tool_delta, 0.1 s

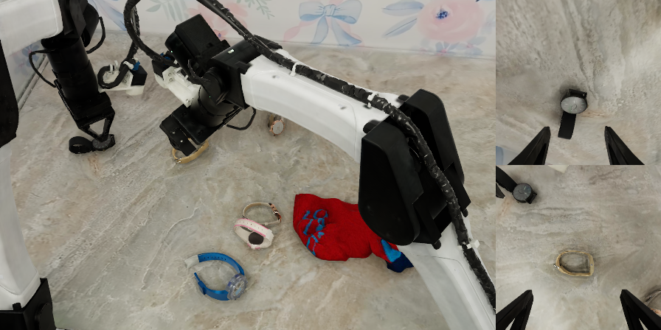R -90 574 516, -33 86 38, 66 -7 75, 91. L -284 608 549, 0 100 -2, 56 -2 -83, 58. Camera 674, 0 80 60, 100 0 0

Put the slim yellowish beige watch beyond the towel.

R488496504502494501500 L485493471500502461500
